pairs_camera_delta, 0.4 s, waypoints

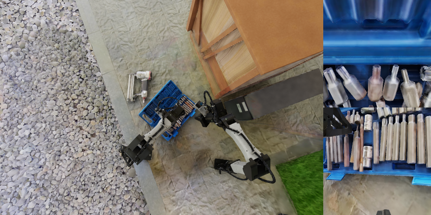R 217 66 1061, -61 7 79, 60 -60 52, 0. L 47 92 1146, 2 13 99, 66 -75 8, 16. Camera 1192, 0 -14 -99

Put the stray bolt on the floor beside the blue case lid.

L: position x=+2 y=-1 z=+9 rotation rx=-1.7 ry=-1.6 rz=+0.5 grip=-1
